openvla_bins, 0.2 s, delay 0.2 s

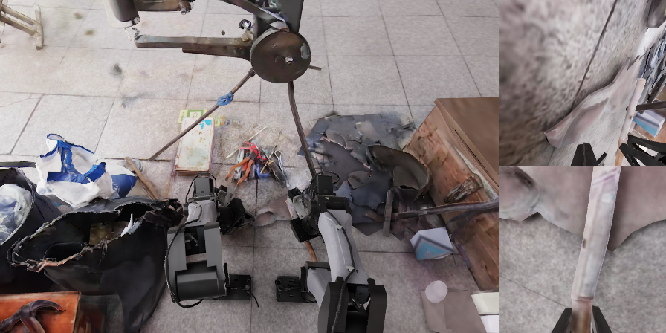R 157 195 912, -14 41 90, 91 -31 29, 17. L 3 162 949, 73 17 66, 57 -69 -45, 0. Camera 933, 0 -52 -86

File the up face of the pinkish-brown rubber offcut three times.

128 128 128 129 128 129 0 127 127 129 129 127 128 0
